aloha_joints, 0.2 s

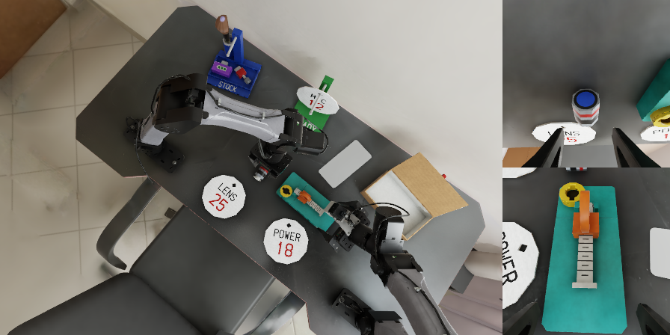R joints 39 79 28 -8 -31 -42, 162 -153 43, 2 68 -73, 100 -2 1, 92. L joints -57 118 89 -71 17 -55, 151 86 53, -33 -1 -94, 0 -100 1, 49. Camera -6 7 952, 15 12 -98, 63 -78 0
[-0.989, 2.065, 1.551, -1.233, 0.301, -0.962, 0.53, 0.675, 1.371, 0.485, -0.136, -0.535, -0.739, 0.99]

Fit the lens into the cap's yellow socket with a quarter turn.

[-0.989, 2.079, 1.497, -1.144, 0.305, -0.988, 0.54, 0.672, 1.425, 0.489, -0.138, -0.535, -0.743, 1.00]
